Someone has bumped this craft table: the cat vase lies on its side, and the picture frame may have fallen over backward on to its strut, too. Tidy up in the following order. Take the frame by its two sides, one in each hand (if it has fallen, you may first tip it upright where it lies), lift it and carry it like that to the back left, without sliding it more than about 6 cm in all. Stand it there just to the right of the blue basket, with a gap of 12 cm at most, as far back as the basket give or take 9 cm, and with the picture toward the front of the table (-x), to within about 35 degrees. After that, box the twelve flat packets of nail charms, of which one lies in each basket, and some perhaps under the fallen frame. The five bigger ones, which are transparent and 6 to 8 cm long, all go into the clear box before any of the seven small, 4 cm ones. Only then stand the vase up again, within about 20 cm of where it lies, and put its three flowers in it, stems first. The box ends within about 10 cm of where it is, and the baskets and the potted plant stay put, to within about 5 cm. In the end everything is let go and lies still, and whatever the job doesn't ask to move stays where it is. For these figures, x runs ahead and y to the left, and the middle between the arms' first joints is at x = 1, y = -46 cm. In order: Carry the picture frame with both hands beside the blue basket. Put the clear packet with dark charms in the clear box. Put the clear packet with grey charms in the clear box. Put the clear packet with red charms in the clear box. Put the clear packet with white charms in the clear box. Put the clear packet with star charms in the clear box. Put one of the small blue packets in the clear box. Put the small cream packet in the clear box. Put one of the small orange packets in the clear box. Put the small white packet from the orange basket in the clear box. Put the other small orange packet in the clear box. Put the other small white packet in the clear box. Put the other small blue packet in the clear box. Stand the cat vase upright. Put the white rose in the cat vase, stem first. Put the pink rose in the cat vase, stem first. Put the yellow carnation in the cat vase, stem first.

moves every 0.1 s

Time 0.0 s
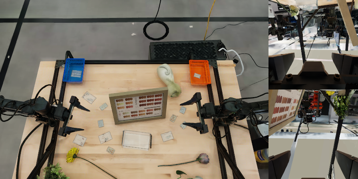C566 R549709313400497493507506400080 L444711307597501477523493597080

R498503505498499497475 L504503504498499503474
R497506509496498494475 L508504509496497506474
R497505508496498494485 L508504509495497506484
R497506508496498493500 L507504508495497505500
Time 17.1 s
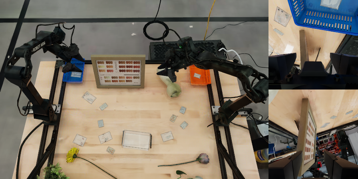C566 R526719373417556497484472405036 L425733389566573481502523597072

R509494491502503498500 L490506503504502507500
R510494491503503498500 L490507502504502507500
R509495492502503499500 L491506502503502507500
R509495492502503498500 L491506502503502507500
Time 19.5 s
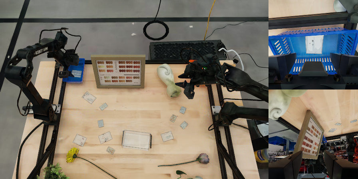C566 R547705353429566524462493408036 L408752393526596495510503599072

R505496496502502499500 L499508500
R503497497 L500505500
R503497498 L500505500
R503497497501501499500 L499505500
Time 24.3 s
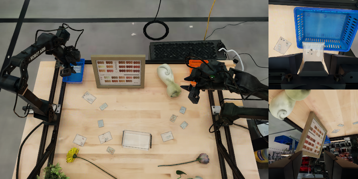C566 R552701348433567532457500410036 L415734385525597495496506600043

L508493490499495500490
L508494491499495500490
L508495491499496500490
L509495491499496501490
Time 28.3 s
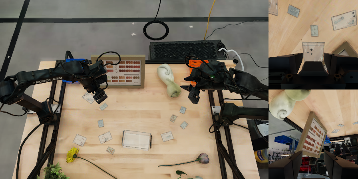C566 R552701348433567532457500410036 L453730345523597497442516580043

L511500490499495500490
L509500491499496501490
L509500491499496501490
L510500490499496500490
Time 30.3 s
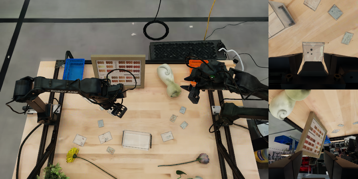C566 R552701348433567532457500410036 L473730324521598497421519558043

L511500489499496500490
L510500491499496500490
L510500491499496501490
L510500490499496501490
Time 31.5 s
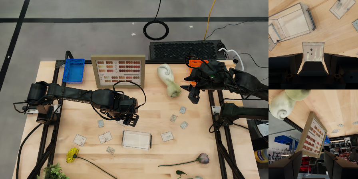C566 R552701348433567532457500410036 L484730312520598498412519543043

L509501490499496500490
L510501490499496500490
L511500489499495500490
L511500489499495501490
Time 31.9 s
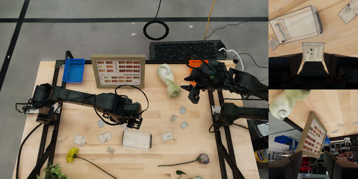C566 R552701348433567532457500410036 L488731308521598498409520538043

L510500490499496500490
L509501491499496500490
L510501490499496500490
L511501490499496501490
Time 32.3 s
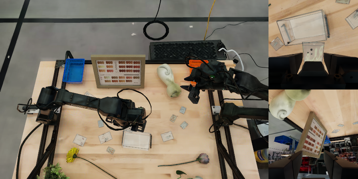C566 R552701348433567532457500410036 L492731304520598498407520532043

L511500489499496500490
L509500490499496500490
L509501491499495500490
L510502491499495500490
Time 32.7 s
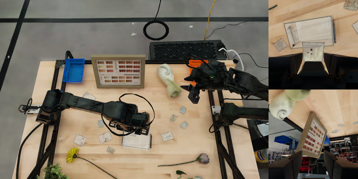C566 R552701348433567532457500410036 L496731300520598498406520527043

L511501489498495500490
L511502489498496500490
L509502491499496500490
L508505491499496500490
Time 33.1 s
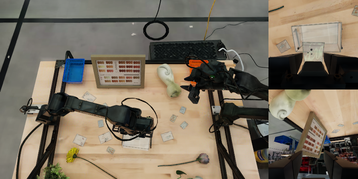C566 R552701348433567532457500410036 L500732296520598497404520521043

L509507491499496501490
L509509491499496501490
L509508491499495500490
L507507493499496500490
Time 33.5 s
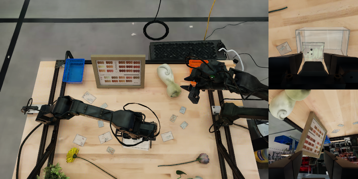C566 R552701348433567532457500410036 L503736293519598498403520514043

L504509496
L502513498
L501516499500499500490
L502516498
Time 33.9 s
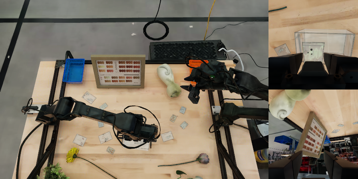C566 R552701348433567532457500410036 L504741292520598498403520513043

L502513498
L501512499
L500513500
L499513500
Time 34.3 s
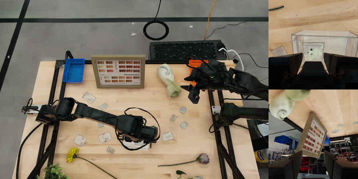C566 R552701348433567532457500410036 L504746291520598498403520513043

L499511500
L500510501
L500509500
L500508500
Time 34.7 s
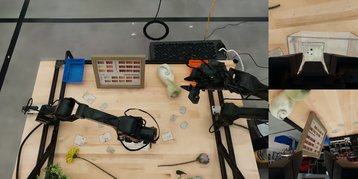C566 R552701348433567532457500410036 L504749291520598498403520513043

L500505500
L500506500
L500506500
L500507500
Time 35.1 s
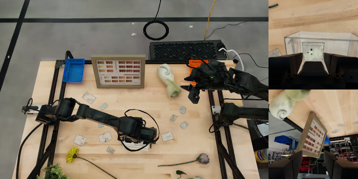C566 R552701348433567532457500410036 L504751291520598498403520513043

L500505500
L500506500
L500506500
L500506500
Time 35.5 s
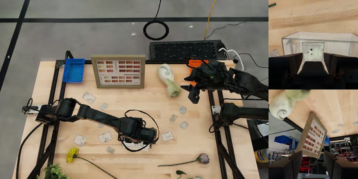C566 R552701348433567532457500410036 L504753291520598498403520513043

L500505500
L500505500
L500505500
L500506500
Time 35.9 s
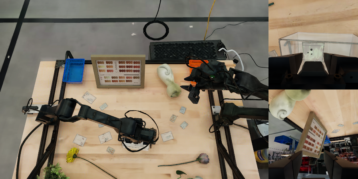C566 R552701348433567532457500410036 L504755291520598498403520513043

L500506500
L500504500
L500503500
hold
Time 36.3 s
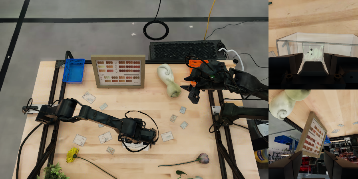C566 R552701348433567532457500410036 L504757291520598498403520513043

hold
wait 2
L500485500500499500521
L499470500500499500521
L497456500501501499519
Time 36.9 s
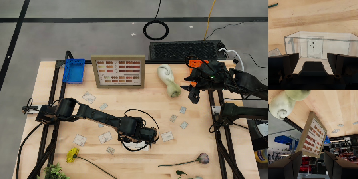C566 R552701348433567532457500410036 L503749292520598498403520512061

L491451501502503500500
L488468502503505499500
L486487501504506499500
L485498502505506499500
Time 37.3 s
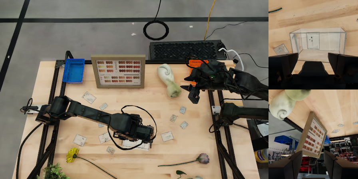C566 R552701348433567532457500410036 L499738292521598501404520519063

L486497501505506498500
L488497501504505498500
L488499501503505499500
L487500501504505499500
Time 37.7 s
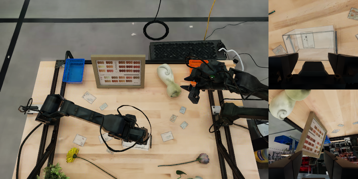C566 R552701348433567532457500410036 L494737293523597505406521527063

L485500502504506498500
L485499502505506498500
L487500501504505499500
L488499501504505499500
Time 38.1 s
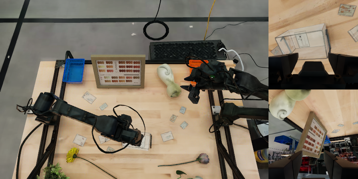C566 R552701348433567532457500410036 L488737293526596509409521536063

L486500501504506499500
L485500502505506498500
L485500502504506498500
L488499501504505498500
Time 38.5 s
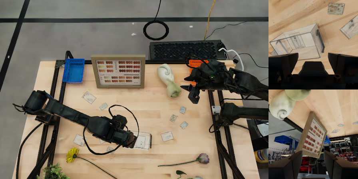C566 R552701348433567532457500410036 L483737294529595512413521544063

L488500501504505499500
L487499502504505499500
L485500502504506499500
L485499502505506498500
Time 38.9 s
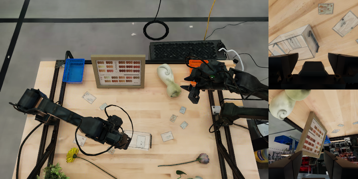C566 R552701348433567532457500410036 L477737295531594515417520552063

L488499501504505498500
L488500501504505498500
L487500502504506498500
L485501502505506499500
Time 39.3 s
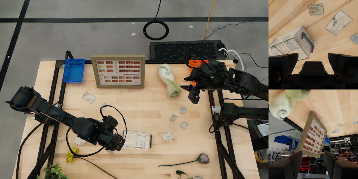C566 R552701348433567532457500410036 L472737295535592518422518559063

L485500501505506499500
L488500501504505499500
L488502501504506498500
L487504501505507498500
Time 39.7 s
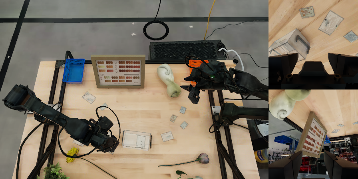C566 R552701348433567532457500410036 L467737296538590520427516566063

L486506502506508498500
L487505501506508498500
L489507501506508498500
L490509501506508498500
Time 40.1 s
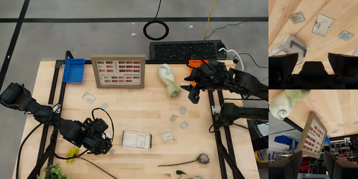C566 R552701348433567532457500410036 L462740296543587523435512575063

L491511501506508497500
L492509501506507498500
L495510501505507498500
L497512500505507498500
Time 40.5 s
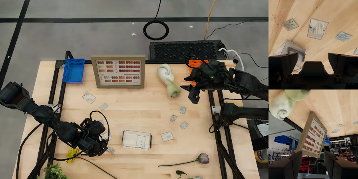C566 R552701348433567532457500410036 L459744297548584525444508582063

L497514501505507498500
L496514500506507498500
L497510500504505499500
L499509500503504499500
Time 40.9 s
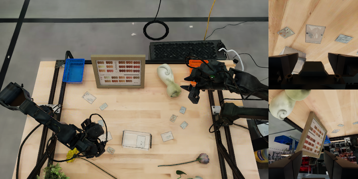C566 R552701348433567532457500410036 L458749297553581526451504587063

L500510500503504499500
L500512501503504499500
L500510500503503499500
L500509500503503499500
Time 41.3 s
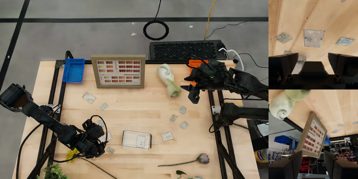C566 R552701348433567532457500410036 L458753297555579526455501589063

L499509500502503499500
L500508500502503499500
L500504500
L500504500
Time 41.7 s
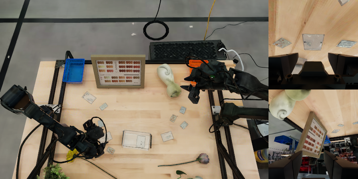C566 R552701348433567532457500410036 L458755297557578526458500591063

L500505500
L499506500
L499505500
L500505500
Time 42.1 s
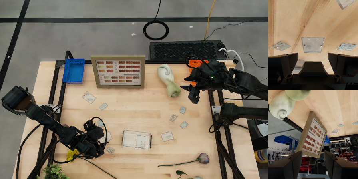C566 R552701348433567532457500410036 L458757297557578526458500591063

L500505499
L499505500
L500505500501501500500
L500506501
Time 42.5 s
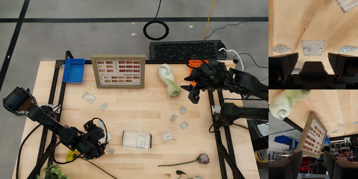C566 R552701348433567532457500410036 L458759297557578526459499591063

L500505500
L499505500
L500505500
L500503500
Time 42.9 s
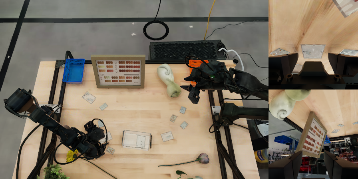C566 R552701348433567532457500410036 L458761297557578526459499591063

hold
hold
hold
L500501500500501500460
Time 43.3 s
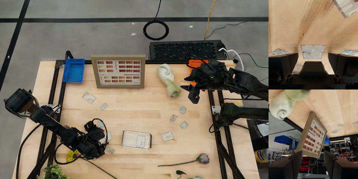C566 R552701348433567532457500410036 L458762297557578526459499591057

L500501500500500500460
L500501500500500500460
L500501501500500500460
L500501500500500500460
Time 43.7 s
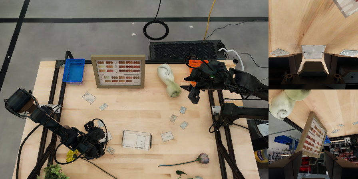C566 R552701348433567532457500410036 L458762297557578526459499591044

L500501499500500500460
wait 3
L500486501498497501490
L500470501496494501490
L500458500493489501490
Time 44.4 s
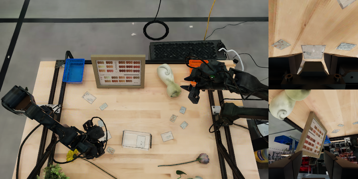C566 R552701348433567532457500410036 L458754297554579527454501589044

L500456500491485502490
L504458499490483502490
L508462499490483502490
L516470498489483502490
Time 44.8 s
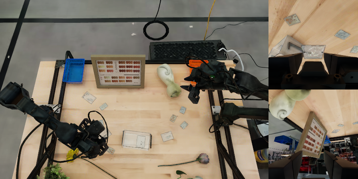C566 R552701348433567532457500410036 L460739297546584528435511575044

L522476497489483502490
L520486497492487502490
L516493498495492501490
L515497498496493501490
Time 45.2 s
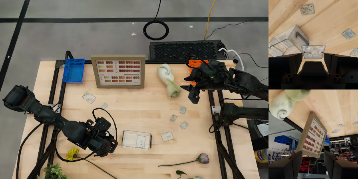C566 R552701348433567532457500410036 L468734296539588526423515562044

L515497498496494501490
L513497498496494500490
L513498499496494500490
L515499499497495500490
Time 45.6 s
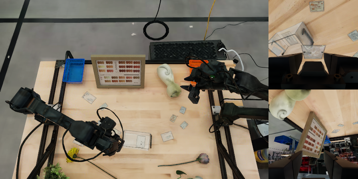C566 R552701348433567532457500410036 L473733295536590525418518554044

L515500498497495501490
L515500498497495501490
L514500499497495501490
L514500498496494500490
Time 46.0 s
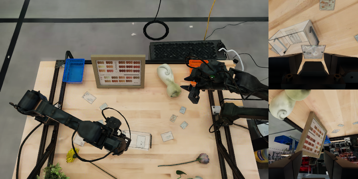C566 R552701348433567532457500410036 L478733294533591524414518548044

L514499498496494500490
L515500499497494501490
L515500498497495501490
L514500499497495500490
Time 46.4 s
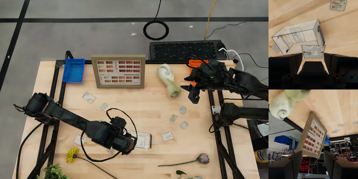C566 R552701348433567532457500410036 L484733293530593522410519540044

L514500499497495500490
L515500499497495501490
L516499498496494501490
L515500497496494501490
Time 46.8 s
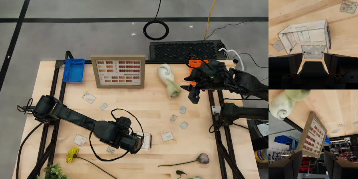C566 R552701348433567532457500410036 L490734293527594520407520532044

L514500499497495500490
L514500498497495500490
L514500499497495500490
L515500498497494500490
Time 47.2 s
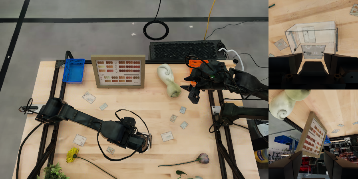C566 R552701348433567532457500410036 L496734292525595518405520524044

L515501499497494501490
L514501498497495501490
L512504499497496500490
L510509499498497500490
